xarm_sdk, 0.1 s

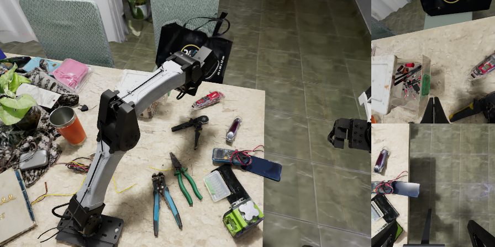R 279 -355 304, 45 2 -89, 1 -100 -1, 95. L 508 143 180, 56 39 -73, 9 -91 -41, 3. Camera -104 -17 778, 59 13 -80, 21 -98 0
right.set_servo_cartesian([278.6, -355.0, 303.5, -179.1, -27.0, 0.2])
right.set_gripper_position(850)
left.set_servo_cartesian([507.8, 143.1, 180.2, -150.6, -32.7, -11.4])
left.set_gripper_position(28)

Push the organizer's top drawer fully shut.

left.set_servo_cartesian([524.1, 150.6, 145.9, -146.9, -33.3, -11.8])
left.set_gripper_position(27)
